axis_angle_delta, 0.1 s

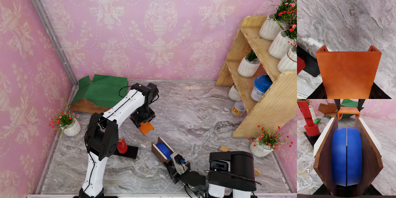R 178 -29 45, 75 60 -28, 62 -78 0, 44. L 348 99 104, -3 1 -100, 61 -79 -3, 62. Camera -117 69 891, 62 0 -78, 0 -100 0

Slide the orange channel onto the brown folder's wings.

right position: 0.0 -0.1 -0.2; rotation: -0.80 0.57 0.18 0.8; gripper: 3.9
left position: -1.7 -0.5 1.9; rotation: -0.49 -0.82 0.30 1.2; gripper: 5.2
